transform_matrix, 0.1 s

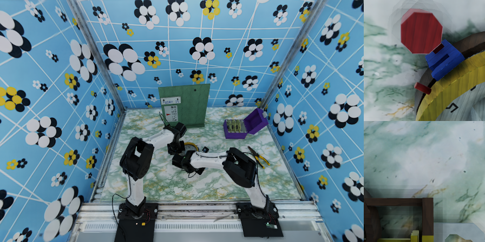R 249 -34 25, 46 -39 -80, -65 -76 0, 15. L 313 101 39, 5 -13 -99, 14 -98 14, 9. Camera -129 66 893, 64 1 -77, 0 -100 -2
right matrix: 0.609 -0.649 0.457 0.249 -0.522 -0.761 -0.386 -0.034 0.598 -0.004 -0.802 0.025; gripper: 0.015
left matrix: 0.989 0.143 0.045 0.313 0.148 -0.980 -0.130 0.101 0.026 0.135 -0.990 0.039; gripper: 0.009

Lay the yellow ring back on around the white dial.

right matrix: 0.608 -0.660 0.441 0.246 -0.536 -0.751 -0.385 -0.035 0.585 -0.002 -0.811 0.024; gripper: 0.000
left matrix: 0.988 0.150 0.045 0.314 0.155 -0.980 -0.122 0.102 0.026 0.128 -0.991 0.040; gripper: 0.000
